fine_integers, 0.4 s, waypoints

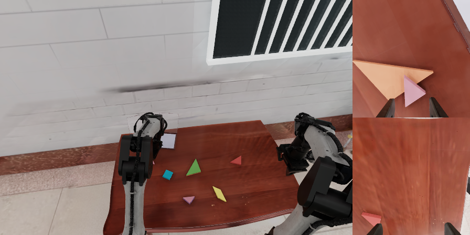R 289 -365 134, -1 1 -100, -100 -4 1, 66. L 407 221 34, -10 24 -97, 94 -29 -17, 38. Camera -93 75 824, 70 1 -71, -1 -100 -2
28943,-36460,13402,22672,-21718,-174,6564,40736,22138,3373,-23402,-16877,-773,3843

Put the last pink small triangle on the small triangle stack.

28924,-36442,13391,22672,-21716,-186,6666,40707,22048,1780,-23371,-16806,-730,3856
